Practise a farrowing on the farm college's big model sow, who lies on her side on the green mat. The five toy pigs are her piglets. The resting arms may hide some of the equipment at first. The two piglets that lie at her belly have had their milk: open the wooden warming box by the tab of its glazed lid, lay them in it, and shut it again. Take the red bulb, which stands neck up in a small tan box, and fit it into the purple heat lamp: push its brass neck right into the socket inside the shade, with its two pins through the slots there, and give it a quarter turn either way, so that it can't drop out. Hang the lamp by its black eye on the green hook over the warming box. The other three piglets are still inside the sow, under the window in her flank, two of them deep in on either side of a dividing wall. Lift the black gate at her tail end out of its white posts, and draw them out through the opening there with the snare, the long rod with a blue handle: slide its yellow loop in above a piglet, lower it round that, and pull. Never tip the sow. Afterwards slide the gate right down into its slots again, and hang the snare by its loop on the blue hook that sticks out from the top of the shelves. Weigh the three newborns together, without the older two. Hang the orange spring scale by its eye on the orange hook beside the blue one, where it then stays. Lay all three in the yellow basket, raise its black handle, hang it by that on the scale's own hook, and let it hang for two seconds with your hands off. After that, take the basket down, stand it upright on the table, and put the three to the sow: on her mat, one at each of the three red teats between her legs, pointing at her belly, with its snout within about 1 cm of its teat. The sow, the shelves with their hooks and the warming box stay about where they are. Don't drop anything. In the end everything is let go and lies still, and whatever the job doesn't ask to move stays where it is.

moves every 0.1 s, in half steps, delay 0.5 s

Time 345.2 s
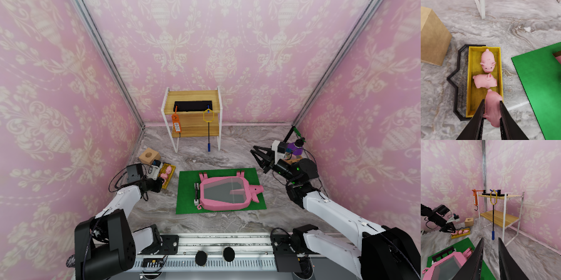C551 R545627338422488562562501578025 L433690331523581554595493470023

L485492510506496508500
L485494510506496508500
L482500513506496508500
L479506516509494508500
L478512518509494508500
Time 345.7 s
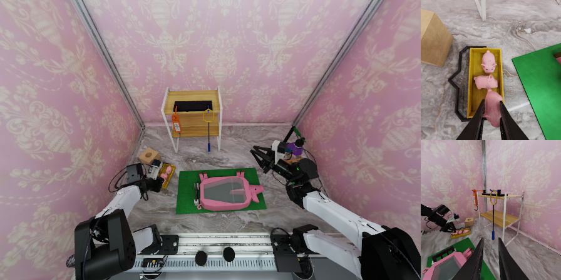C551 R545627338422488562562501578025 L433689332523580555595493470023

L477514519509494508500
L477504519509494508500
L480496519509494508500
L481498515507496510500
L483506512506496508500
L485514510505496507500
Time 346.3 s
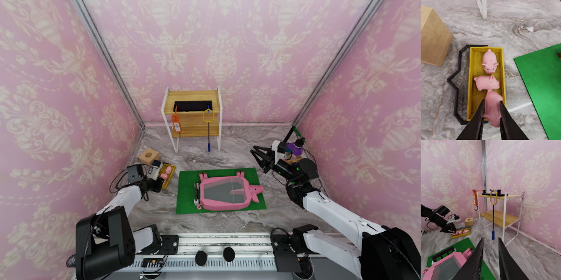C551 R545627338422488562562501578025 L432692332522580555595494471023

L485518508505496507500
L485516510506496508500
L483512512509496508500
L482504513509496508500
L482500513507496510500
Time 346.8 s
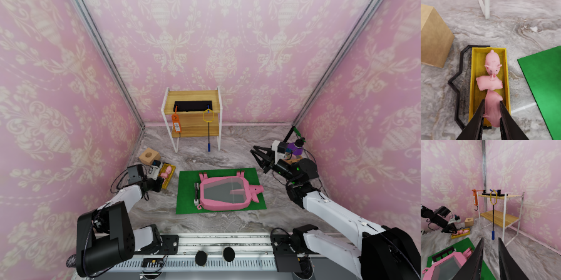C551 R545627338422488562562501578025 L432693334522580556596494471023

L483500509505496507515
L485500508505496507515
L486500506505496507509
L486498506505496507500
L485496508505496507500
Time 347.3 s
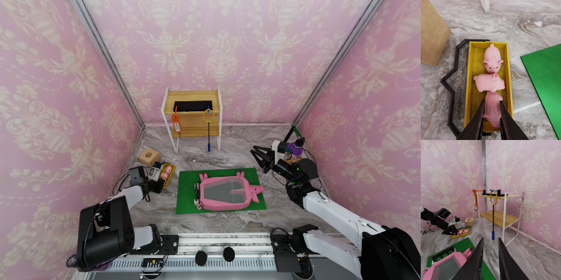C551 R545627338422488562562501578025 L432697334522579557596495471023

L485496508505496507500
L485482508505496507500
L485466508505496507500
L481444509503496506500
L475422512503496503500
